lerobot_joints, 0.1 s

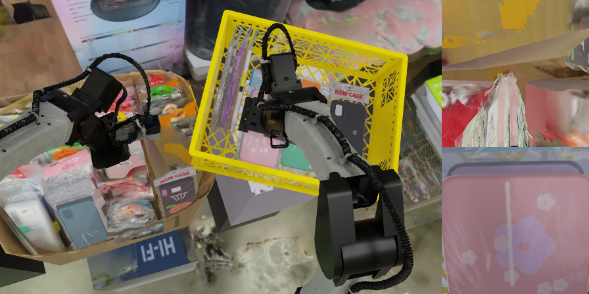R joints 9 108 70 -39 1 23, 385 -255 28, 24 2 -97, -23 -97 -8, 75. L joints -31 125 83 -39 20 43, 337 40 -18, -5 -36 -93, -97 -22 14, 1. Camera 51 -79 928, 30 -8 -95, -3 -100 8
{"right_j1.pos": 8.6, "right_j2.pos": 108.0, "right_j3.pos": 70.3, "right_j4.pos": -38.8, "right_j5.pos": 0.9, "right_j6.pos": 22.7, "right_grip.pos": 80, "left_j1.pos": -31.4, "left_j2.pos": 124.7, "left_j3.pos": 82.9, "left_j4.pos": -39.3, "left_j5.pos": 19.5, "left_j6.pos": 43.2, "left_grip.pos": 1}

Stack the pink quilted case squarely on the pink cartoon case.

{"right_j1.pos": 8.5, "right_j2.pos": 108.1, "right_j3.pos": 70.2, "right_j4.pos": -36.9, "right_j5.pos": 1.0, "right_j6.pos": 22.6, "right_grip.pos": 93, "left_j1.pos": -31.3, "left_j2.pos": 123.1, "left_j3.pos": 80.1, "left_j4.pos": -36.5, "left_j5.pos": 19.8, "left_j6.pos": 43.6, "left_grip.pos": 0}
